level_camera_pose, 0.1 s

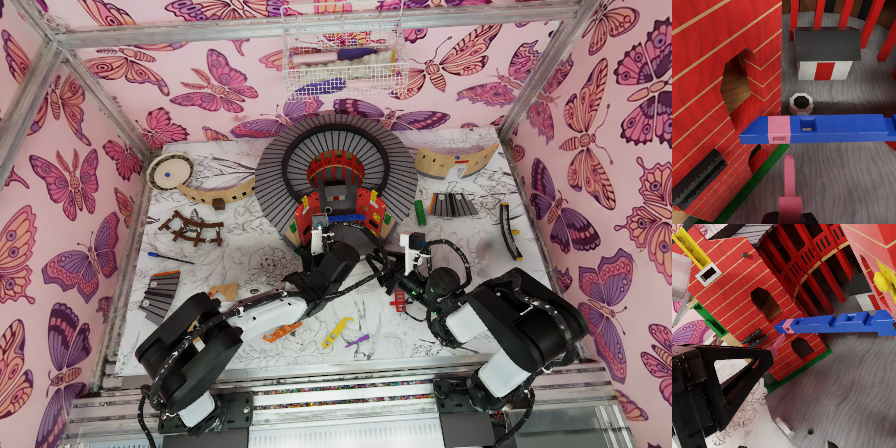R 82 754 285, -75 13 65, 59 56 58, 32. L -41 775 340, -5 51 86, 100 -3 7, 9. Camera 869, -1 90 44, 100 1 0
R520689321425513565559556558032 L490694335495551586600497507009

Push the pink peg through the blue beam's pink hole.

R520689321425513565559556558034 L489695336492550586600500509000
